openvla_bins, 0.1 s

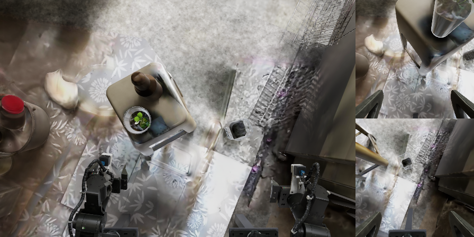R 369 218 1058, 1 -40 92, 100 1 -1, 94. L -235 170 1106, 7 -56 82, 99 11 0, 94. Camera 1220, -1 -6 -100

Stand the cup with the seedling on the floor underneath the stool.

128 128 128 128 128 128 255 133 122 128 136 128 128 255
